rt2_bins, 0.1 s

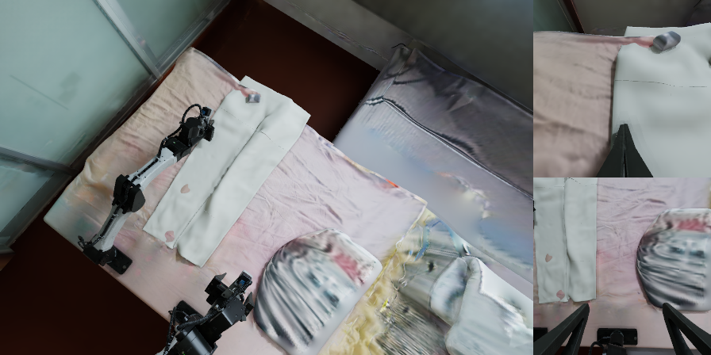R 281 -274 310, 47 1 -88, -1 -100 -2, 94. L 715 231 25, 80 8 -60, 10 -99 0, 0. Camera 491 -248 1194, 13 11 -99, 58 -81 -1

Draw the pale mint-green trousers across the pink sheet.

0 128 128 128 128 128 128 0 128 128 128 128 128 128 255
